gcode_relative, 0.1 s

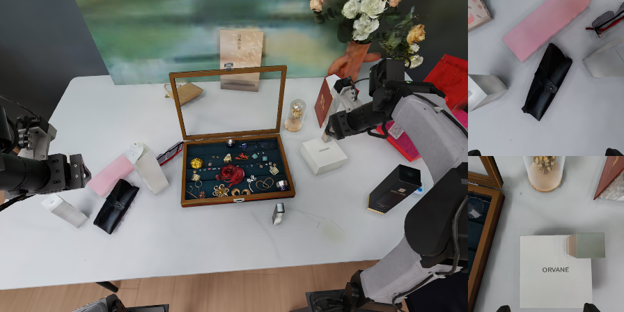R 426 -319 182, 48 15 -86, 26 -96 -2, 53. L 266 353 260, 44 5 -90, 15 -99 1, 86. Camera -13 0 696, 58 -3 -82, -7 -100 -2

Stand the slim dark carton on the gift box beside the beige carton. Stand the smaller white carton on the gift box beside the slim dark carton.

T1 G91 G1 X-10.7 Y8.4 Z-0.2 A-0.2 B0.0 C-0.7 S53.4
T2 G91 G1 X-1.8 Y4.6 Z-4.1 A0.2 B-0.1 C2.6 S81.7
